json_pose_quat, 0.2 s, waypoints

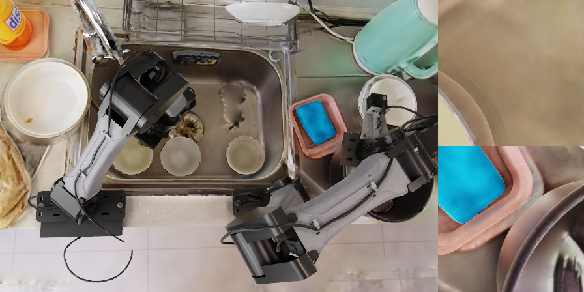R 115 -385 372, 27 -21 -94, -15 -97 17, 48. L 202 107 43, -12 39 -91, 82 -48 -31, 39. Camera -5 5 1049, 18 -12 -98, -2 -99 12
{"right": {"position": [0.115, -0.385, 0.372], "rotation": [0.095, 0.983, -0.065, 0.142], "gripper": 0.048}, "left": {"position": [0.202, 0.107, 0.043], "rotation": [0.203, -0.859, -0.467, -0.043], "gripper": 0.039}}

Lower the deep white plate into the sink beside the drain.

{"right": {"position": [0.111, -0.380, 0.369], "rotation": [0.080, 0.985, -0.075, 0.133]}, "left": {"position": [0.195, 0.118, 0.045], "rotation": [0.228, -0.857, -0.460, -0.045], "gripper": 0.040}}
